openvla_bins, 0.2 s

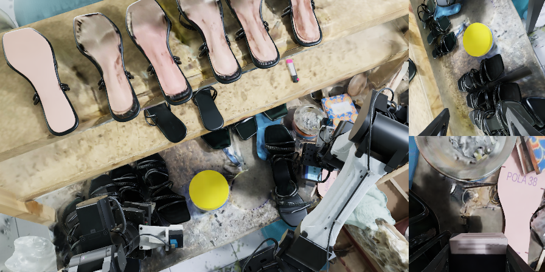R 349 64 1029, 4 4 100, 98 18 -4, 61. L -124 194 750, 33 -11 94, -1 99 12, 69. Camera 1056, 0 -38 -92

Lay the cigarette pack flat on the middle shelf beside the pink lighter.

128 128 129 128 128 127 155 128 128 128 128 128 128 187
